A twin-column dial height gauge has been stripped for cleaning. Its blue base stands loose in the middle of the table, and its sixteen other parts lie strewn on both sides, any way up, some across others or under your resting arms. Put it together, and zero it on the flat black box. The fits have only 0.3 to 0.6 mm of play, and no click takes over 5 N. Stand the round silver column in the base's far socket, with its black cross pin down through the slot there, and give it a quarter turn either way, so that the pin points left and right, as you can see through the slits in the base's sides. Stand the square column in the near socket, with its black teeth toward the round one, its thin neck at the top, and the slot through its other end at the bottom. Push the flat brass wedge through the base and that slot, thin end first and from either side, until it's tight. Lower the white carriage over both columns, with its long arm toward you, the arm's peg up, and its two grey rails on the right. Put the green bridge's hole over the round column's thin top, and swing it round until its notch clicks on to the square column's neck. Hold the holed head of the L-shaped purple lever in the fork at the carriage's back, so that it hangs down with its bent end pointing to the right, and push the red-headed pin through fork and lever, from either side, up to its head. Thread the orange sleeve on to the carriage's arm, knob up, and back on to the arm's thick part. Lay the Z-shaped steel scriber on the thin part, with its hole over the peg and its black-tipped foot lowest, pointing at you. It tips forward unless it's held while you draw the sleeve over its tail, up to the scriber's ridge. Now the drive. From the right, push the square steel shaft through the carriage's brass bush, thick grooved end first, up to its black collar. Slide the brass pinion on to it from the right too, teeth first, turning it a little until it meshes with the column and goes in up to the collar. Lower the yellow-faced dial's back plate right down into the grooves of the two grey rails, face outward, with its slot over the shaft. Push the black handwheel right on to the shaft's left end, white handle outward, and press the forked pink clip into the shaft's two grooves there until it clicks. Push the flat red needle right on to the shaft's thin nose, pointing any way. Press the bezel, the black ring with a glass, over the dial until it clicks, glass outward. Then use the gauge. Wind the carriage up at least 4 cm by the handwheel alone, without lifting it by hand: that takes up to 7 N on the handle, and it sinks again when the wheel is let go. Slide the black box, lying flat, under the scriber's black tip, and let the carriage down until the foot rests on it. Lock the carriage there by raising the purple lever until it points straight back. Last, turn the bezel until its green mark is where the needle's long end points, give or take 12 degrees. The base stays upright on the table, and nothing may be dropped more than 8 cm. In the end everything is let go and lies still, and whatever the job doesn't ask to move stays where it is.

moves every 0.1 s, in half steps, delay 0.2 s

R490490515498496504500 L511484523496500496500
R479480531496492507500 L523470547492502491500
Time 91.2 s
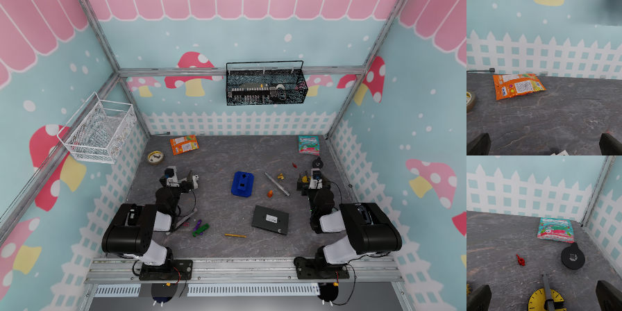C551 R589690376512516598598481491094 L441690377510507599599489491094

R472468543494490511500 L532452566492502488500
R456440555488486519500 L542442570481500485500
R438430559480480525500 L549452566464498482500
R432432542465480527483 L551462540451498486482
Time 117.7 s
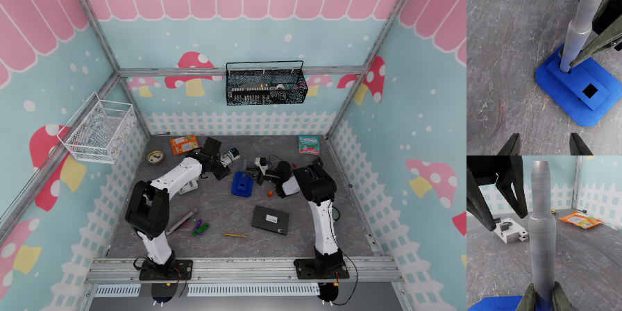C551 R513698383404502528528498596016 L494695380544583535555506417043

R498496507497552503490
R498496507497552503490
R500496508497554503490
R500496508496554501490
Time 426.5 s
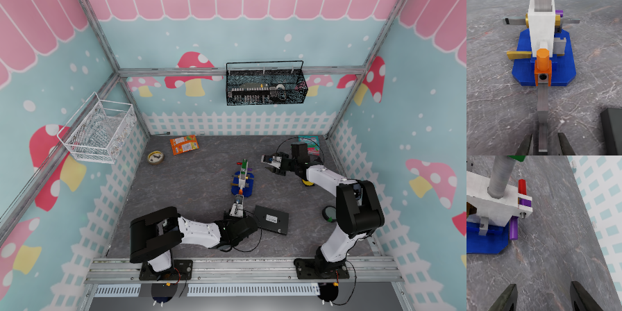C551 R541694390444564552519448583053 L508711342517552584598497482022

R601574484466520447513
R602570480466518447509
R604564473465516445513
R604560468465514445508
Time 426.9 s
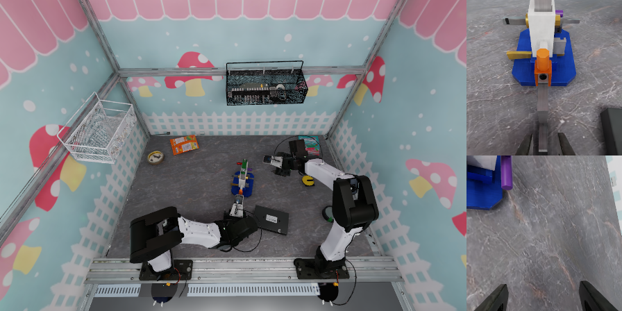C551 R551702392466581548515454587069 L508711342517552584598497482022

R606554460463512444512
R607548456463510444508
R607540451462506445508
R608536448459504445500
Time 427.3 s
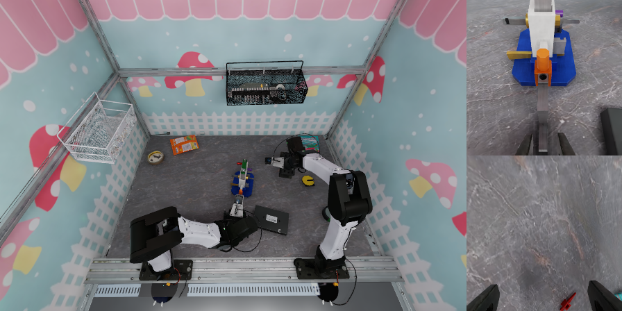C551 R561708392491591540510461591084 L508711342517552584598497482022

R608528445459502445500
R606524441458502444500
R605518436456500445500
R601512435456498448500
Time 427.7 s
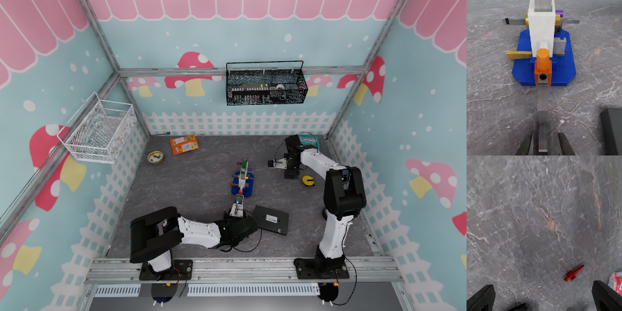C551 R572711390514595529503470595087 L508711342517552584598497482022

R582510441463498461500
R577506444464498465500
R571504447465498469500
R568504450467498471500
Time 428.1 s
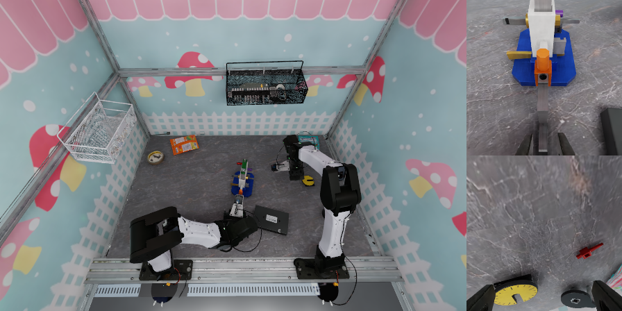C551 R580712387532593520497480598087 L508711342517552584598497482022

R561506451471498475500
R557508452471498478500
R554510455472498479500
R552512456469498479500
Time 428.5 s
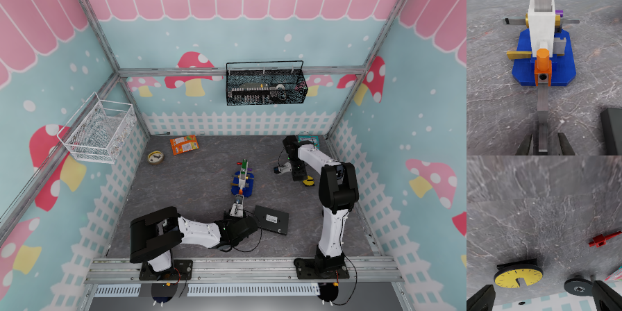C551 R584712386541590515494486599087 L508711342517552584598497482022

R554512455469498479500
R552510456471498481500
R548508457474500484500
R542506460478500488500
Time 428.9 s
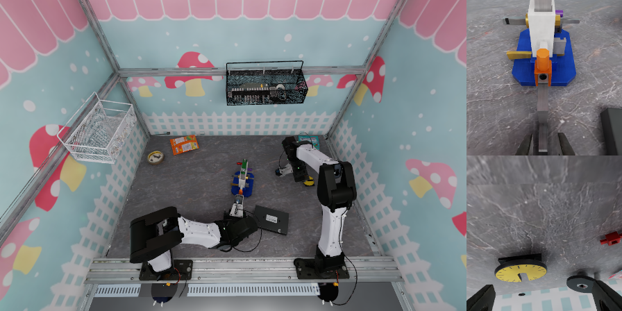C551 R587713385548587511492492599087 L508711342517552584598497482022

R538504461479502492500
R535504461480502494500
R535504461480502494500
R532504461480502494500
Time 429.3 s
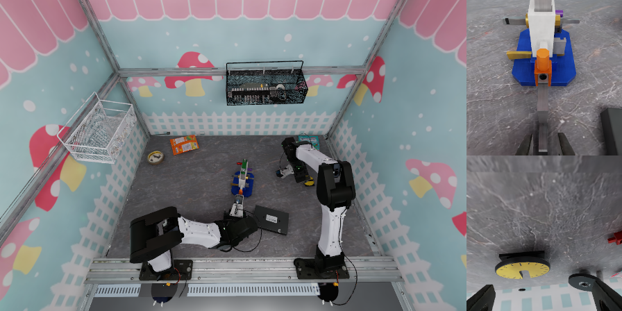C551 R589714384550586510491493599087 L508711342517552584598497482022

R529506464482500495500
R518506469485500495500
R506506478489498497500
R500504486494498500500
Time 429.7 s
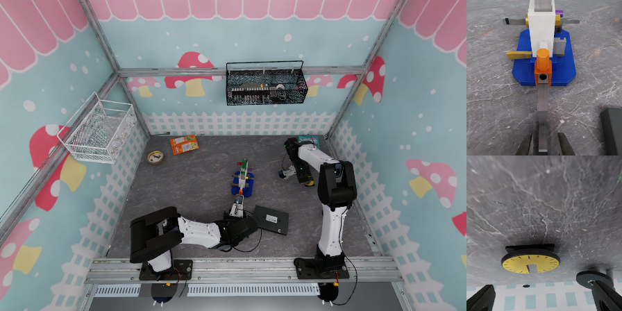C551 R593714381552585504492500600087 L508711342517552584598497482022

R497502494
hold
R497496503
R498496504
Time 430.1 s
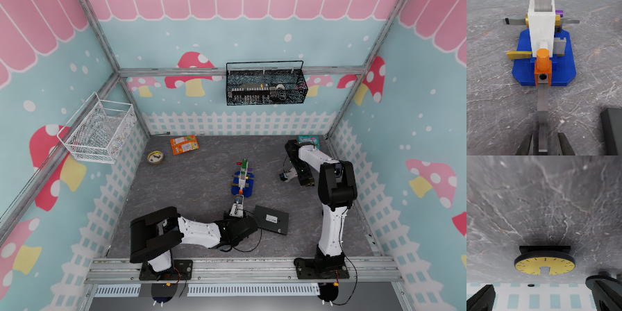C551 R593714379553585502492503600087 L508711342517552584598497482022

R498496504
R497496503
R497496503
R498498504
R498498504
R498496504
R504508504
R510516505503502500500
R514522503
R514520506
R514520506
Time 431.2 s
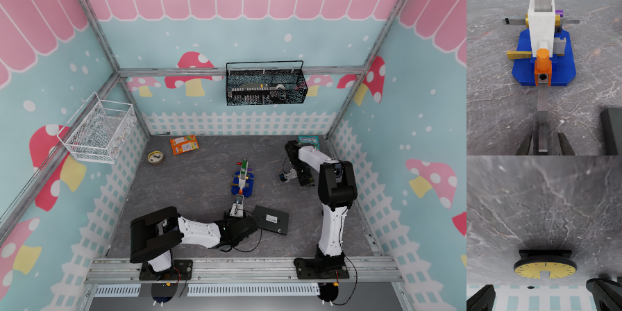C551 R593716379553585502491503600087 L508711342517552584598497482022

R513518507
R513522505
R514524503
R513522502
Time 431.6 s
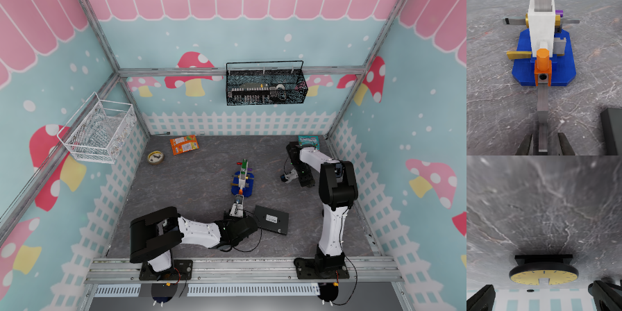C551 R595718379553585503492501600087 L508711342517552584598497482022

R510518502
R507514502
R504514502
R506514500
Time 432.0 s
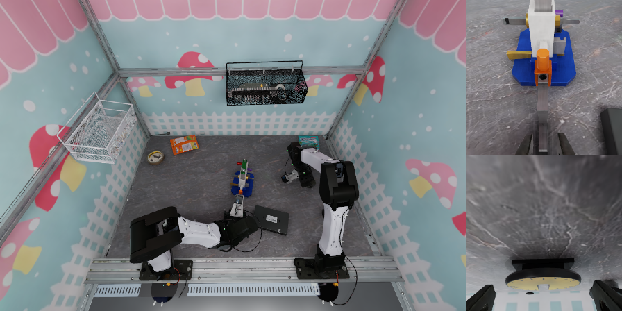C551 R596719380553585504492501600087 L508711342517552584598497482022

R506512500
R504512499
R503512497
R501510499
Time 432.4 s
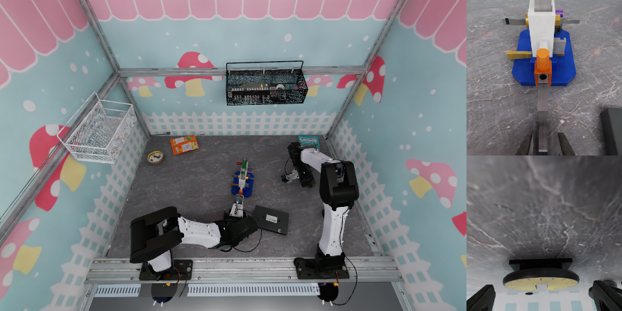C551 R597719380553585504492500600087 L508711342517552584598497482022

R501506499
hold
hold
R500500500501502499463
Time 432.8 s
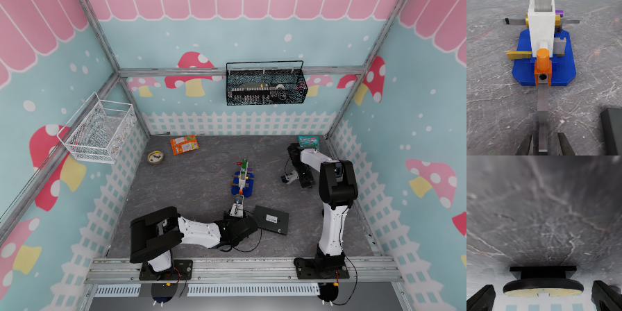C551 R597721380553585503492502600087 L508711342517552584598497482022

R501500501501502499463
R501500501501502499479
R500500500500502500488
R500498500500500500488
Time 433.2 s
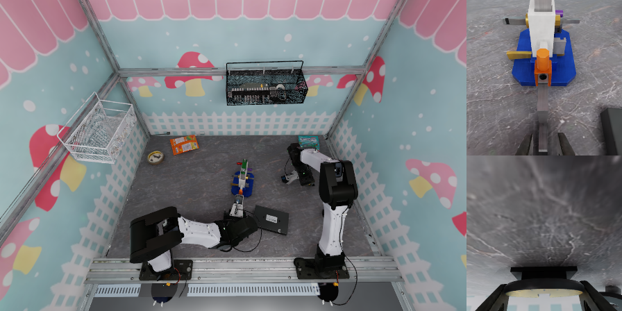C551 R597721380553585503492502600063 L508711342517552584598497482022

R500500500500500500488
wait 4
R500474500
R500448500
R484434509510502510490
R468426522519506518490
R451432527527508529490
R437432535536510538490
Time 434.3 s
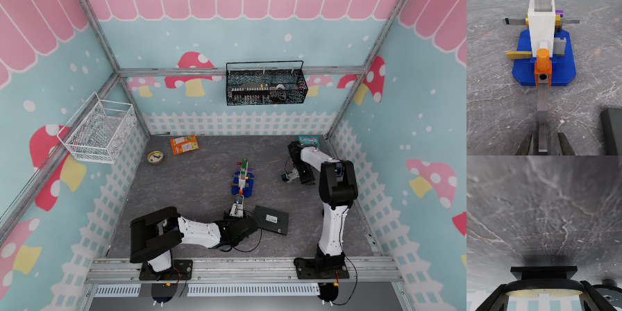C551 R596717381551586503493501600063 L508711342517552584598497482022

R428432540541510544490
R419434549544508546490
R412432553545506551490
R405432551544506552490
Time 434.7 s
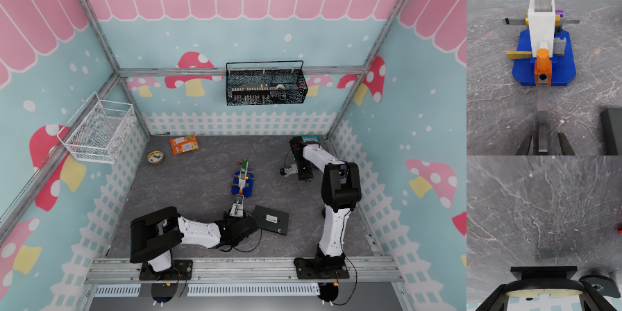C551 R589712385538592511500488599063 L508711342517552584598497482022

R401428550541504555490
R398426547541502555490
R394422542541500558490
R393416541539498559490
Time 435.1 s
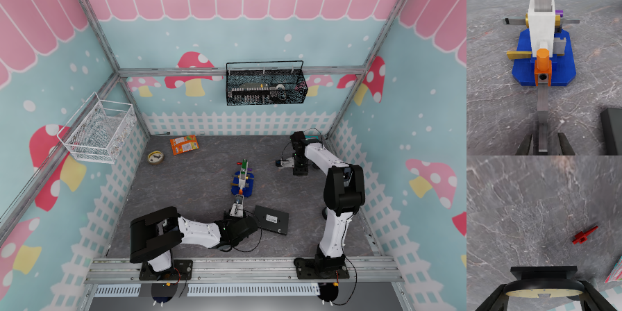C551 R579707390520595523508475596063 L508711342517552584598497482022

R390414532536496562490
R387414529535494563490
R385414518531492565490
R382412515528490564490
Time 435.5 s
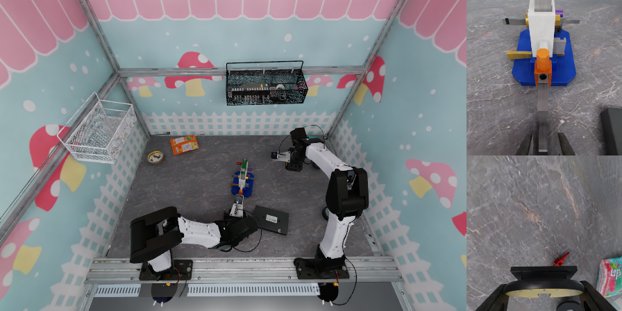C551 R567701394498594535517466592063 L508711342517552584598497482022

R381408508525488567490
R380408501522486567490
R381412488518482568490
R382414483517480567490
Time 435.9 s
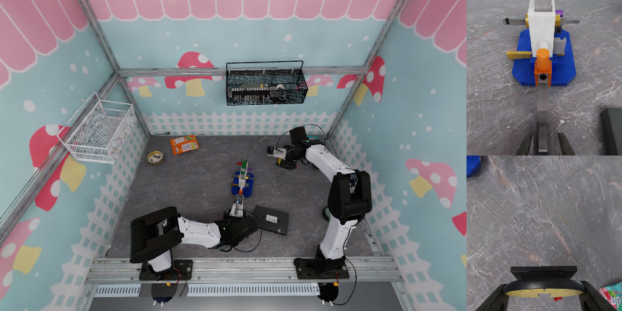C551 R554695395474588540525466591063 L508711342517552584598497482022

R383418473511478567490
R386422464508476567490
R391428455502474564490
R395434445498472562490
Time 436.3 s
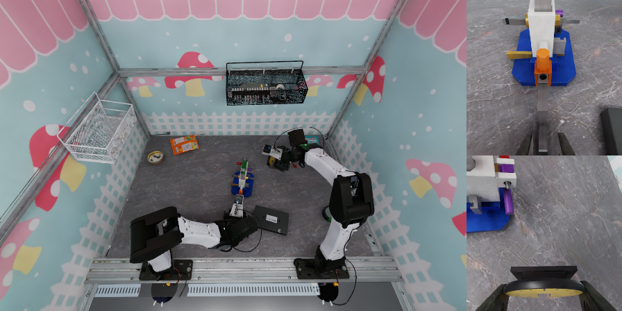C551 R542691391450578537528474593063 L508711342517552584598497482022

R403442438494472561490
R413448437493474556490
R429446449497478547490
R440446457502480540490
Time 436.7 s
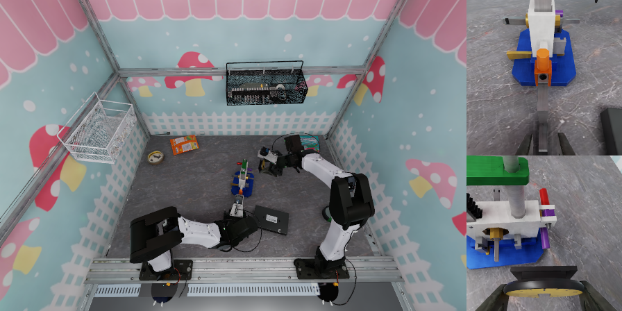C551 R531692382431568524525490596063 L508711342517552584598497482022

R449446466503482535490
R453452468505482531490
R457454469505484528490
R461458479508486523490
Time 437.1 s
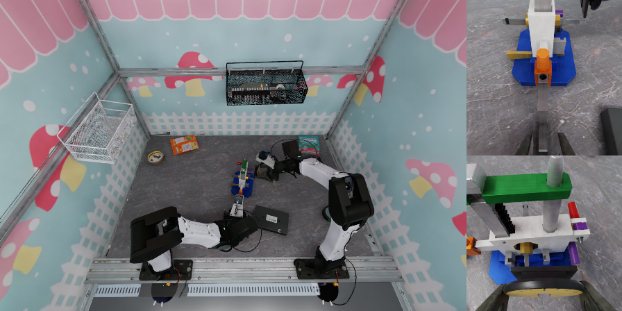C551 R527693377423561517521500598063 L508711342517552584598497482022

R464462485508488520490
R468464492511490517490
R468472492509490516490
R471480492508490514490
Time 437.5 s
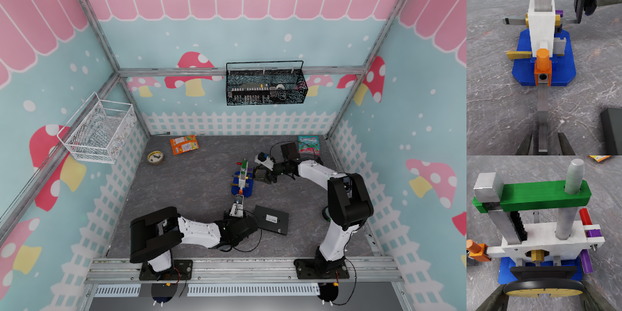C551 R525693376420558515519501598063 L508711342517552584598497482022

R471480492508490514490
R473480492508492514490
R476478492507492513490
R478476491507492513490
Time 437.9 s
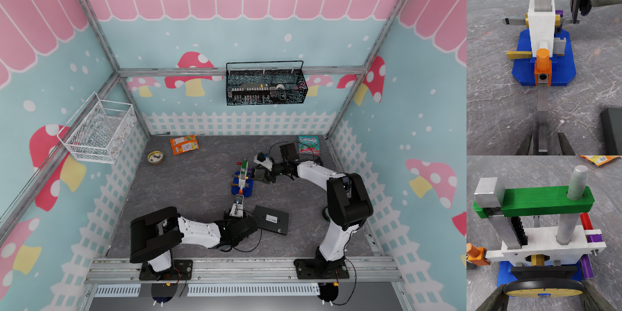C551 R524693375420557516519500598063 L508711342517552584598497482022

R478472494507490513490
R479474492507490513490
R482476492507492510490
R487482495504494507490
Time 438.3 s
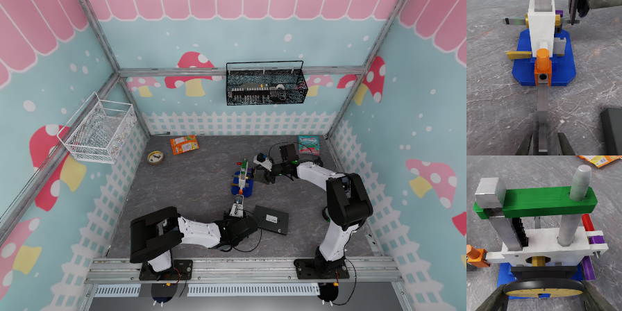C551 R523693375418555515518500598063 L508711342517552584598497482022

R494488497
R499492499
R500494500
R501494501
